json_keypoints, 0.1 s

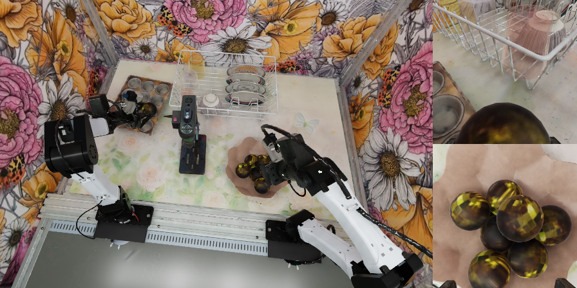R 177 -190 168, 39 25 -89, 55 -84 0, 69. L 397 296 108, 65 -69 -34, -72 -69 1, 57. Camera -133 -23 895, 46 3 -89, 10 -99 2
{"right": {"points": [129.9, -220.5, 273.9, 152.2, -152.7, 167.6, 201.2, -227.3, 167.7]}, "left": {"points": [319.7, 378.4, 147.8, 369.4, 269.7, 108.0, 425.1, 322.6, 107.0]}}

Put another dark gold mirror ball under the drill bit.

{"right": {"points": [130.0, -220.5, 273.9, 152.2, -152.4, 167.7, 201.5, -227.4, 167.8]}, "left": {"points": [343.4, 377.0, 150.0, 394.2, 272.7, 101.9, 446.2, 325.7, 99.3]}}
